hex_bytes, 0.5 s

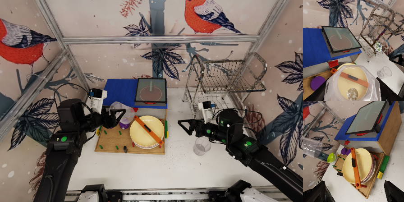R 153 540 323, -73 36 57, 64 64 42, 89. L -151 471 345, 61 35 71, 79 -36 -50, 69. Camera 797, -1 77 64, 100 1 0

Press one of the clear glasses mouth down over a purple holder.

6C9A2160464C73D5D20026A95EA97697F5F895B5B9
